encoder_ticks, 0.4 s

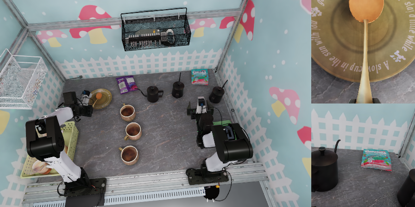R joints 1 88 11 72 8 -8, 363 -318 141, 99 -11 -10, -9 -99 14, 94. L joints 8 105 61 -13 15 21, 435 324 54, 55 -19 -81, -29 -96 2, 16. Camera -137 -48 933, 55 -3 -84, -8 -100 -2
2063,3049,2169,2866,2136,1962,94,2139,3241,2737,1903,2221,2282,16

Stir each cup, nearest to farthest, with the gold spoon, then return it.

2063,3049,2169,2866,2136,1962,94,2140,3222,2750,1891,2227,2285,0
